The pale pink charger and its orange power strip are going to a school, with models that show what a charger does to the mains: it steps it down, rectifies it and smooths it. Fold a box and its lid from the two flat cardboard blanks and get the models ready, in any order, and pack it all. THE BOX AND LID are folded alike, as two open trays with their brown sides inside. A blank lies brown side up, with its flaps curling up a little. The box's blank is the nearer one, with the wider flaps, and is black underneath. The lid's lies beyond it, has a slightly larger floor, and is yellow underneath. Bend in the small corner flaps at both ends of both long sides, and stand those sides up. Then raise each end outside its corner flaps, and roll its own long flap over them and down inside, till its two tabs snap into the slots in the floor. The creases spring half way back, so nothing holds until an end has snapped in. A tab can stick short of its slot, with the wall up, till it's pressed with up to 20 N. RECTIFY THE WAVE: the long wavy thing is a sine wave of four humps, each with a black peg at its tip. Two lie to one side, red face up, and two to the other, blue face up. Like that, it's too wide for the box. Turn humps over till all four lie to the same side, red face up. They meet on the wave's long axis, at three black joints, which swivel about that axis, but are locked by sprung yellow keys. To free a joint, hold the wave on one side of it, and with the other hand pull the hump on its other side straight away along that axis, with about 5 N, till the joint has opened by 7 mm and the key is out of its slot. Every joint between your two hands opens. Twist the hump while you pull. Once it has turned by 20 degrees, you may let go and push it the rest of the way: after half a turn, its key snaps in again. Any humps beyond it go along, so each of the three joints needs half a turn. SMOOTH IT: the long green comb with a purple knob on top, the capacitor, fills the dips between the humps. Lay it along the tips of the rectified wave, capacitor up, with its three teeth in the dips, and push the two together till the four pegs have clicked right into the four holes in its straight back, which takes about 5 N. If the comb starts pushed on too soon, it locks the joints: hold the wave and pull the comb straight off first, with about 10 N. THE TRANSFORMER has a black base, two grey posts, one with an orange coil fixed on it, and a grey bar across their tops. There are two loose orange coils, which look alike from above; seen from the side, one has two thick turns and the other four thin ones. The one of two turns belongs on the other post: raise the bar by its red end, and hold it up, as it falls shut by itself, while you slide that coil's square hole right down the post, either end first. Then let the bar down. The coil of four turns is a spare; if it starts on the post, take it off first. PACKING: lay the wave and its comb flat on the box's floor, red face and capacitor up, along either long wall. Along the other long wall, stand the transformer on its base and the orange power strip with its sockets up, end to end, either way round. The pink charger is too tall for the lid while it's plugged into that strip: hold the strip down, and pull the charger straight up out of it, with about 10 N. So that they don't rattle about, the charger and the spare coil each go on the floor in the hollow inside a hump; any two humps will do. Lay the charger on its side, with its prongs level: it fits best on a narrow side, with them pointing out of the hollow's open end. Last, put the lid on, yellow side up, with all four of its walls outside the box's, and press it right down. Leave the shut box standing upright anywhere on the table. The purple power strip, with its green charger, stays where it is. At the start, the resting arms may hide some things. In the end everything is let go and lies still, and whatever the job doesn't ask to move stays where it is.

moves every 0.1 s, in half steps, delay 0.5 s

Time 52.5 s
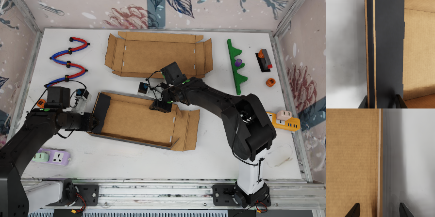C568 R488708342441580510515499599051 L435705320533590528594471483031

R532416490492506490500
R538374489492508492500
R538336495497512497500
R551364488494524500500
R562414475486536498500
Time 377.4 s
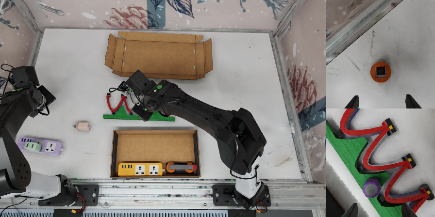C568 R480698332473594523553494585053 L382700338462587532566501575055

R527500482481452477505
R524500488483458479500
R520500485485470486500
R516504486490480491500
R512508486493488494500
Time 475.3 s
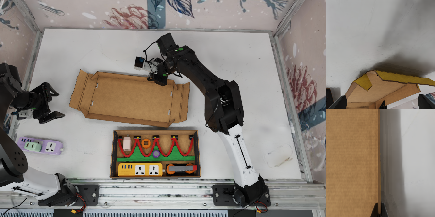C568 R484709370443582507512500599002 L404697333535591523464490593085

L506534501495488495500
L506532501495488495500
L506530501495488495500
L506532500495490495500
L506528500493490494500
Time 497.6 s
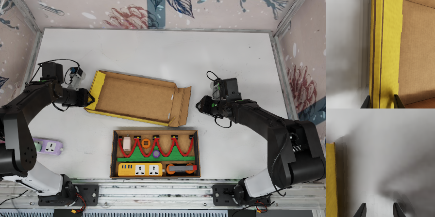C568 R538711340460584537588547489033 L428708345536588529593466488027

R489482512507498506500
R489484510505498505500
R489484510505498505500
R489484510505498505500
R489484510505498505500
R489484510505498505500
R492484508505498505500
R492488506505498505500
R493490502
R493492502
R496492501
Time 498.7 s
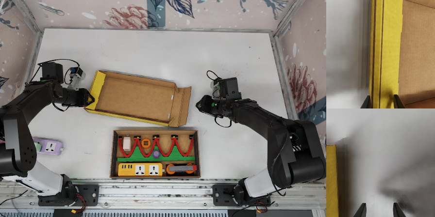C568 R538711340460584538588547489033 L428708345536588529593466488027

R496492501
R496492501
R496494501
R496494501
R496492501
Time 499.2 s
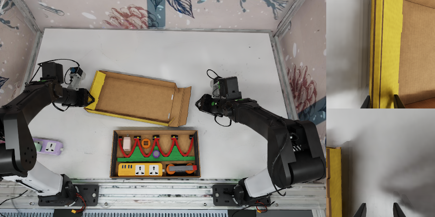C568 R538710341459583539587548490033 L428708345536588529593466488027

R496492501
R496494499
R496494499
R480488499503504505500
R466484497503508505500
R455482497504510507500
R448482493504510507500
R452480496506510508500
R454480494506510508500
R450474493507508514500
R444468494507504520500
R443460498511502530500
R444454500511500538500
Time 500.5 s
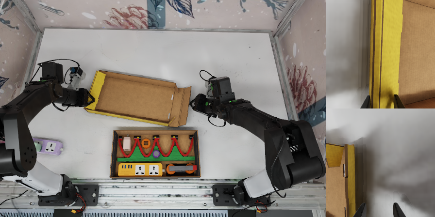C568 R531709341458581540585551487033 L428707345536588529593466488027

R442462500511498538500
R440470499509496537500
R434470508511496530500
R431472513511496523500
R431482511508496517500
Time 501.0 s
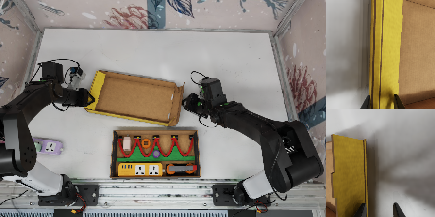C568 R522706341453577544580558485033 L428708345536588529593466488027

R433484510507496514500
R447488507506498510500
R459492506505498505500
R477502500500498498500
R485510494498498491500
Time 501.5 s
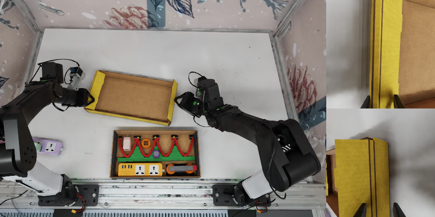C568 R514704343443567547570570486033 L428707345536588530593466488027

R491516487495496480500
R498524483490496468500
R503528480487496455500
R508532477485496447500
R511534474484496442500
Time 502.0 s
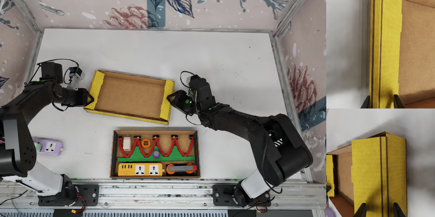C568 R507703344441565549568572487033 L427707345536589530593466489027

R516538471482496440500
R520538470482496440500
R523538469481496437500
R527538466481496435500
R530538464480496435500
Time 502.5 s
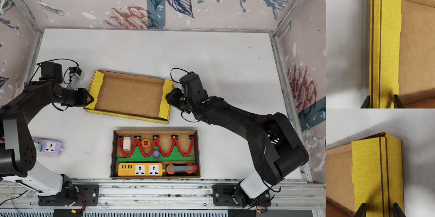C568 R507703345455576547580557484033 L427707345535589530593466489027

R525536465481496439495
R523534469481496444495
R520538470484496457500
R515542473486496467500
R513540472487496478500 L500506502502502515500
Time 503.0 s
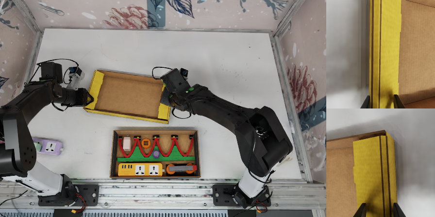C568 R506705346481589542594529481033 L427707345536588530593466489027

R513536472487496484500 L497512505504502532500
R513530472489496487500 L496516507507502545500
R511526472490496489500 L492520508507502551500
R509526473490496491500 L491524504507502545500
R505526474489496493500 L490526499505500538500
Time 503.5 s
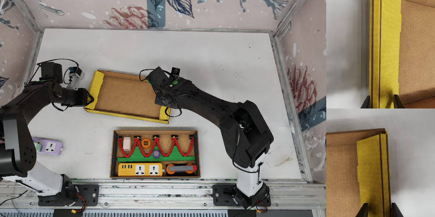C568 R506707346503592538598505481028 L427707345536588530593466488027

R505524474489496493500 L491528496502500533500
R505524474491496494500 L491526496499500527500
R505524474491494494500 L489524493499498520500
R504524476491494494500 L489522493498498514500
R505524474491496494500 L489522493498498510500
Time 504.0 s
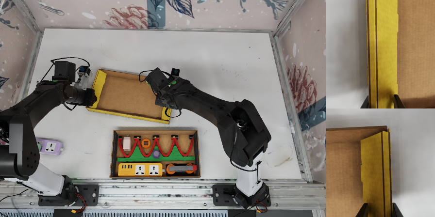C568 R507708345505593537598503480028 L429708347518593533598487482027

R505524474491496494500 L489522493498498510500
R505524474491496494500 L489522493498498510500
R504524476491496494500 L489522493498498510500
R504524476491494494500 L489522493498498508500
R504524476491496494500 L489522493498498508500
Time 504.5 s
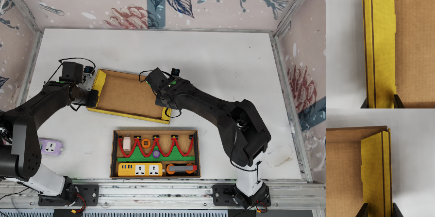C568 R508708345505593537598502480028 L430709347509594534598497481027

R504524476491496494500 L489522493498498508500
R504524476491496494500 L489522493496498507500
R504524476491496494500 L490522491496498507500
R504524476491496494500 L490520491496498507500
R504522478491496496500 L490520491496498507500
R504514483493498496500 L490518491496498507500
R504506491 L490518491496498507500
R503500495 L488518491494498507500
R503500495 L488518491494498507500
R503500495 L490518491496498507500
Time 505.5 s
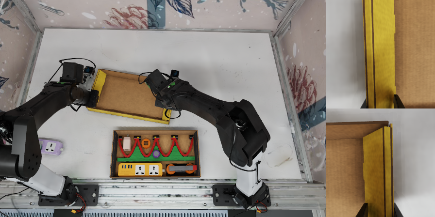C568 R507709344506593536598501481028 L430709347509593535598498481027

R503500495 L490518491494498507500
R503500497 L488518491494498507500
R503500497 L490518491494498507500
R503500497 L490518491494498507500
R503500497 L490518491496498507500
R503500497 L488518491496498507500
R503500497 L488518491494498507500
L488518491494498507500
L488516491494498507500
R501496504 L488516491494498507500
R505496503502500500491 L485516492494498507493
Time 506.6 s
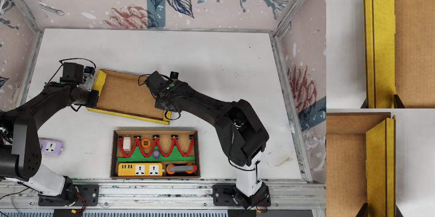C568 R507711343506594535598500482028 L430709347509593535598498481027

R510494502502500500491 L481516493494498507494
R511494505503500503486 L477516494494498507488
R511494507503500503491 L475516494494498507491
R506490508505500503483 L479516495495498505482
R504488509505498503486 L483516494495498505486
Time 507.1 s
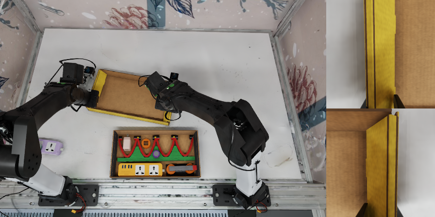C568 R508711342507594533598499482027 L430710347509593535598498481025

R499486510505498505493 L487516493495498503493
R498486510505498505492 L487516495495498505492
R498486510505498505492 L487516493495498505492
R499486510505498505492 L487516493495498505492
R499486510505498505492 L487516495495498505492
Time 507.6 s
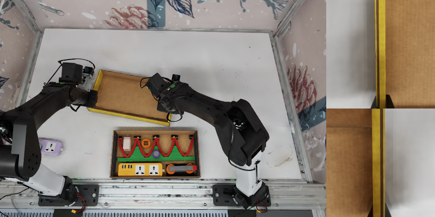C568 R510713340510594532598496481008 L428710347507593535598500481008

R499486510505498505492 L485516494495498505492
R499486510505498505492 L485516494495498505492
R499486510505498505492 L485516494495498505492
R498486510505498505492 L487516495495498505492
R496486507505498503492 L487516495495498505492
R496486507505496503492 L489516493495498503492
R496486507 L489516493495498503492
R496486507 L489516493495498505492
R496488507 L489516493495498505492
R496488507 L489516493495498505492
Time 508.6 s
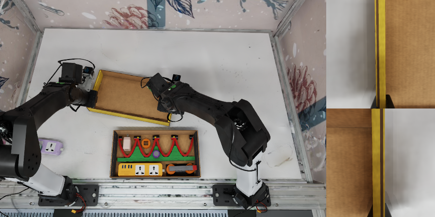C568 R510713340509594532598497481008 L428710347507593535598499481008

R496486509 L489516495495498503492
R496486507504498501524 L487516493495498503492
R498486510504498501524 L489516493495498503492
R498486510504498501519 L489516493495498503492
R499486510 L489514493495498503492
R499486510506502500500 L489516493495498503492
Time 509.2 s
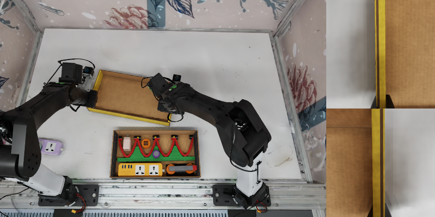C568 R510713340508594532598498481008 L428710347507593535598499481008

R501486511506504500500 L489516493495498503492
R501486513506504500500 L489514493495498503492
R504456509504504499500 L489514493495498503492
R507426506504504499500 L489514493495498503492
R507396506504504499500 L489516493495498503492
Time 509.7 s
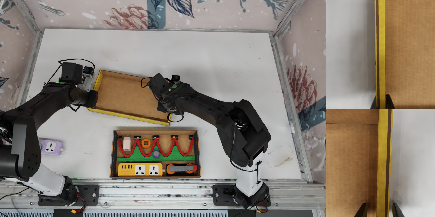C568 R510713340506595531599498484031 L428710347507593535598499481008

R504396509506504500500 L489516493495498503492
R497392512509498504500 L489514493495498503492
R492398508511490505500 L489514493495498503492
R492418506509490504500 L489514493495498503492
R484434504515480508500 L490502499493496504492
R480452499516468510500 L491490504490494506492
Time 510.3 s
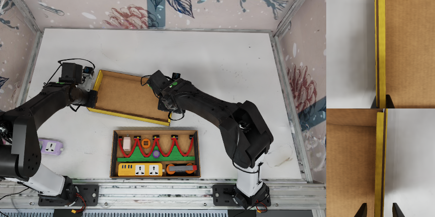C568 R510704340507595530599498485031 L428710347507593535598499481008

R478464490519458513500 L490478516490492506492
R474468489521452514500 L490468522493492504492
R471468493523450516500 L484464537497490505492
R466466495522450518500 L481464551499486504492
R468466498522450518500 L477466573503484503492
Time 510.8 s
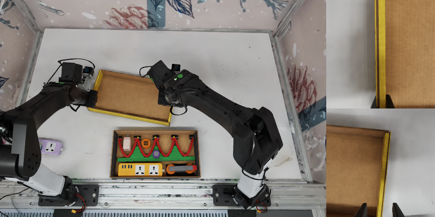C568 R509694339502595532600500493031 L428710348508593535598499481008

R468466498524450519500 L474472586505480503492
R472466497524450519500 L472478592505480503492
R472466497524450519500 L474480594503480503492
R474464506521466516500 L479478567504484501492
R475464508521466516500 L477478566506484501492
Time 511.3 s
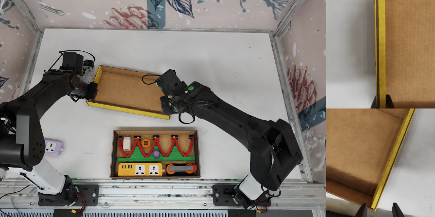C568 R507693332484593535596506527031 L427707355505595529599500484008

R476466504521464516500 L476480568503484503492
R483470504517472513500 L480480563505486503492
R482468499519468515500 L480484561508486502492
R480468499518464517500 L482486553506486501492
R482470491518456517500 L483488558508488502492
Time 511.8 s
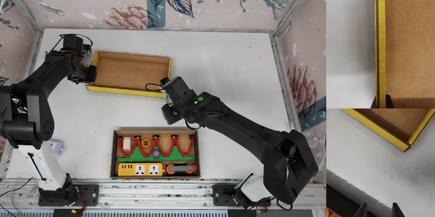C568 R505692328470589534585509552031 L425707370503595530600500491008

R478468490520454518500 L486494554508490502492
R476466488522450518500 L488492532506492501492
R475468485520450520500 L489488518506492501492
R477468484520450520500 L487486509503494503492
R477468484520450520500 L487486509503494503492
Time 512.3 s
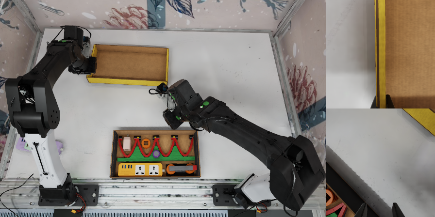C568 R504692324459586529570510570031 L423708381502595530600500496008

R481470479518448517500 L487486509503494503492
R481472477518448517500 L487486509503494503492
R484476475516448517500 L487486509503494503492
R486484474513448516500 L487486509503494503492
R487484478513452514500 L489486510503494503492
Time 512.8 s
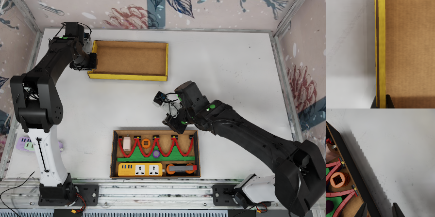C568 R502691318445582519545509589031 L423709385502595532600499497008

R486484484511458513500 L490488508506496501492
R490496491508472508500 L496492507
R492504500505484505500 L499494506
R494506507503494505500 L501494504
R498510508501498502500 L501494504
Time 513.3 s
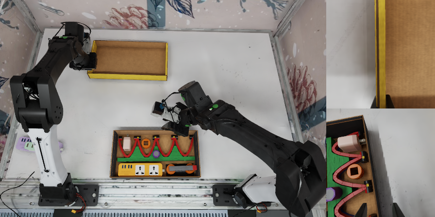C568 R500690313436576506514504599031 L422708385501595532600500498008

R498514508 L501494504
R498516510 L501494504
R497514512500502502500 L501494504
R497508514 L501494504
R495500513 L501494502
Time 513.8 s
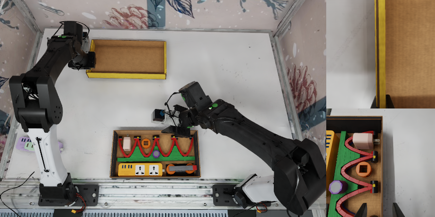C568 R499691310433575499498500600031 L421708385500595532600500499008

R495498513 L501494502
R495496513 L501494502
R495498511 L502494500
R495498511 L502494500
R495498511 L502494500
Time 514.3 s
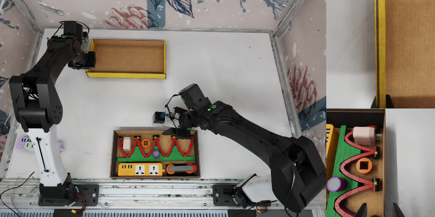C568 R500694309434575498497500600031 L421708386500595532600501499008

R495498511 L502494500
R495498511 L502494500
R496498509 L502494500
R496496507 L502494500
R497496505 L502494500
R497494503 L502492500
R497496503 L502490500
R497496503 L502490500
R497496503 L500490500
